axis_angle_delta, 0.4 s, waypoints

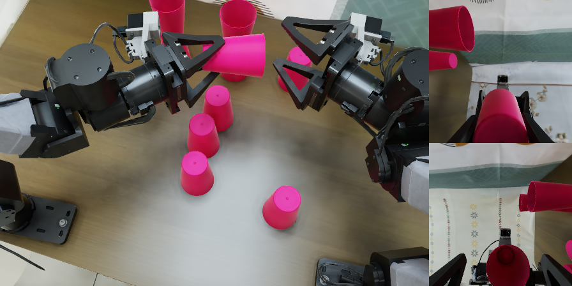R 276 -90 226, 47 88 0, 0 0 -100, 91. L 244 9 221, 66 -75 -2, 2 -1 100, 49. Camera -96 -68 705, 39 9 -92, 21 -98 -1

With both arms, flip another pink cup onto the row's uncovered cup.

right position: -1.0 1.9 -0.8; rotation: 0.47 0.62 0.63 0.4; gripper: 9.2
left position: 0.0 0.0 0.2; rotation: -0.34 -0.37 0.87 0.3; gripper: 4.8
